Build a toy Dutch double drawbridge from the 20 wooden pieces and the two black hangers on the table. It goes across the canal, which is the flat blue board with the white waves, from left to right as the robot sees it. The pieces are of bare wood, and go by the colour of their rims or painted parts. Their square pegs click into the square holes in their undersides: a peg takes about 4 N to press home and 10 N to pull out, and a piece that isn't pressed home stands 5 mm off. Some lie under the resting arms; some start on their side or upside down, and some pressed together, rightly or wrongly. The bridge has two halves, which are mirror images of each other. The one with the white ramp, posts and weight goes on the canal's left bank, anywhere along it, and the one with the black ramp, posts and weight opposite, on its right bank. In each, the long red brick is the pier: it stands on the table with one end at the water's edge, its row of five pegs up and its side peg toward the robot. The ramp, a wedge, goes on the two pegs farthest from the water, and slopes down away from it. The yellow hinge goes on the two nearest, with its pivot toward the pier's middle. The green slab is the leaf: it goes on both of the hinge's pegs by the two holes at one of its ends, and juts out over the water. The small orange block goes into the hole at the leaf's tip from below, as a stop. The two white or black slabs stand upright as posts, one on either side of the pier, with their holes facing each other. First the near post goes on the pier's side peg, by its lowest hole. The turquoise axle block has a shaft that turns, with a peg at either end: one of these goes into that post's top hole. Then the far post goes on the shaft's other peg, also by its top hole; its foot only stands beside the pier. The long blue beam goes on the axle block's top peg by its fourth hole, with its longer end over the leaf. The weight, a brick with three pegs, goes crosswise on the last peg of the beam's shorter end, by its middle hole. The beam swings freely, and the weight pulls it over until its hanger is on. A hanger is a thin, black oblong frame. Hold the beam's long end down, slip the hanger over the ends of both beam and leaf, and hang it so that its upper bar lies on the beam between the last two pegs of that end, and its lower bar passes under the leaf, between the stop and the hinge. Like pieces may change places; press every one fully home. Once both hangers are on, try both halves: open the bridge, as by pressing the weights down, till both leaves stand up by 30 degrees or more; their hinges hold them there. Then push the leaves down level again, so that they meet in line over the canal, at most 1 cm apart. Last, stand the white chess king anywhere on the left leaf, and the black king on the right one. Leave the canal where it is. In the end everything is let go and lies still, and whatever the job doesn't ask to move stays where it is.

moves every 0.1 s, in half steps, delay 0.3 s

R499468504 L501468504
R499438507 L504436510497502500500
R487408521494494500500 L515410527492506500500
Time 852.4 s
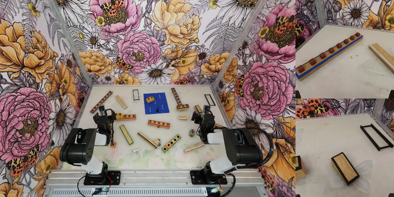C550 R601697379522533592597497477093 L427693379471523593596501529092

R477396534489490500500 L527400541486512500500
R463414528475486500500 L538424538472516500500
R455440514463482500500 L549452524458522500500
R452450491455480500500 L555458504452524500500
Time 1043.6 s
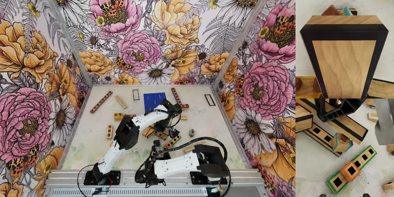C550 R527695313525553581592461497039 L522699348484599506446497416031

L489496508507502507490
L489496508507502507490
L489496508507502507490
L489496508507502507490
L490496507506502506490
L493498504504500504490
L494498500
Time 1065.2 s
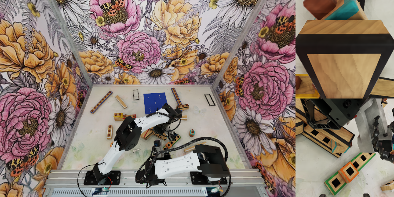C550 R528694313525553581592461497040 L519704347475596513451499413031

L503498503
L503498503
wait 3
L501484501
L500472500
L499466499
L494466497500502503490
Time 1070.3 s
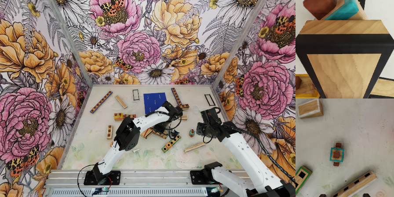C550 R588682338507589544597504476040 L519698347474595517457504410031

R547462558538474485500 L532396521575430442490
R515466550530476490500 L537410528574428435490
R494468545525478494500 L548430534571428429490
R491472540523484497500 L559438537570430422490
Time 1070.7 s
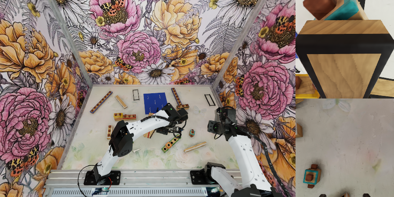C550 R605681343513583554597500477040 L522682345482590540485538409031

R491474537520488500500 L571450540568432415490
R491474534520490500500 L578456541568434410490
R493476533518492501500 L585466543567438403490
R494476534518492501500 L589474544565438398490
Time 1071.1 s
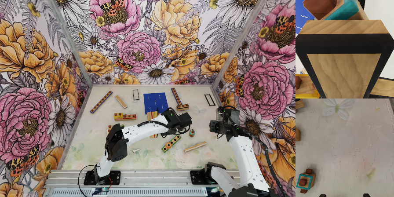C550 R605680344512581557599498483040 L526678346487579559522561424031

R494474534518492501500 L590488543564440394490
R494474534520492503500 L592498541563442390490
R494476534520492503500 L586518536560444390490
R493476533518492501500 L581534530557446390490
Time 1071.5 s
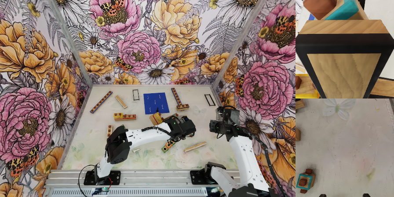C550 R605680344512581557599497483040 L535679349495565575561562450031

R493476533518492501500 L568538523553450391490
R494476534518492501500 L557532517550454391490
R496476533518494501500 L541524516541464411490
R496476533518494501500 L534520514533472428490
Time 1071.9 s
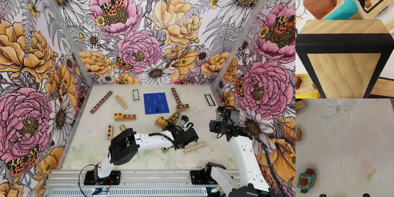C550 R605680345511581557599498484040 L544689350500549587590539478031

R494476534518494501500 L525510514523482449490
R496476533518494501500 L520500511518486465490
R496476533518494501500 L516494510514490475490
R496476533518494501500 L514492509513492479490
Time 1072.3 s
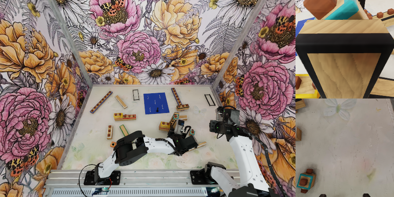C550 R605680345511581557599498484040 L547695351501537593599513494031

R496476533518494501500 L513490507513492482490
R496476533518494501500 L511490509513492482490
R496478530518494501500 L511492509513492484490
R497480525514496500500 L510492507513492484490
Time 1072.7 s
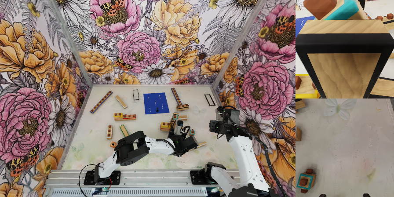C550 R605680345511581558599498484040 L547696351502536593599509494031

R499486518511496500500 L510492507513492484490
R499490513507498499500 L510492507513492484490
R500492511506498500500 L510492507513492484490
R500494508 L510492507511492486490
